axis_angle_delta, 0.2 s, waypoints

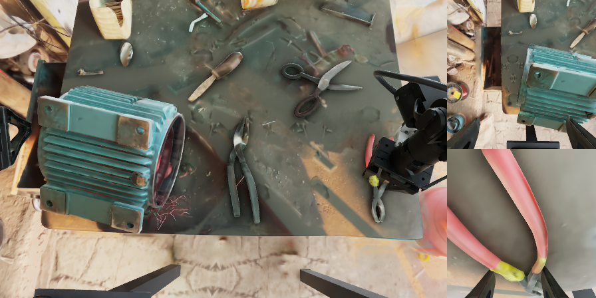R 282 -248 15, -17 9 -98, -46 -89 0, 47. L 278 354 306, 46 1 -89, -1 -100 -2, 92. Camera 155 52 658, 28 3 -96, 2 -100 -2

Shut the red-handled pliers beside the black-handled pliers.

right position: -0.1 -0.3 0.0; rotation: -1.00 -0.01 0.01 0.4; gripper: 0.2
left position: 0.0 0.0 0.0; rotation: 0.07 -0.89 -0.46 0.1
